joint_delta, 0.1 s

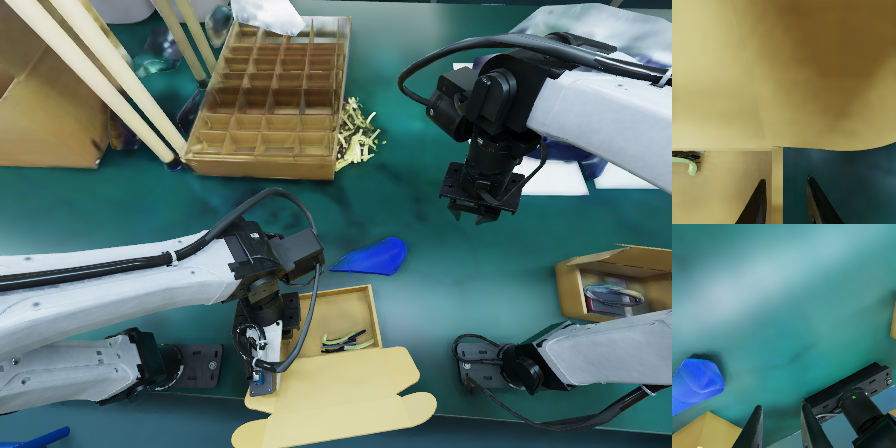R joints 26 96 79 -86 8 52, 232 -221 146, -13 -20 -97, -40 -88 24, 24. L joints -58 92 47 -58 26 117, 40 107 44, -47 -5 -88, -14 99 1, 25. Camera 39 -2 570, 39 1 -92, 0 -100 -1

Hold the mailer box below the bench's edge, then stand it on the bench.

R500500500500500500501 L525489544434495525501
